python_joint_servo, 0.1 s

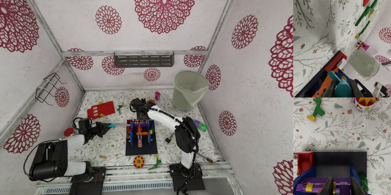R joints 42 106 87 -53 15 40, 341 -50 142, 42 1 -91, 2 -100 0, 27. L joints 6 82 23 13 45 -83, 303 215 82, 56 -67 -49, 65 -1 76, 20. Camera -116 -46 884, 65 -3 -76, -4 -100 0
right.servo_j([0.739, 1.859, 1.527, -0.927, 0.262, 0.691])
right.gripper.move(0.027)
left.servo_j([0.107, 1.424, 0.399, 0.227, 0.794, -1.453])
left.gripper.move(0.020)

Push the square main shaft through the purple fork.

right.gripper.move(0.028)
left.servo_j([0.074, 1.380, 0.396, 0.170, 0.726, -1.537])
left.gripper.move(0.032)
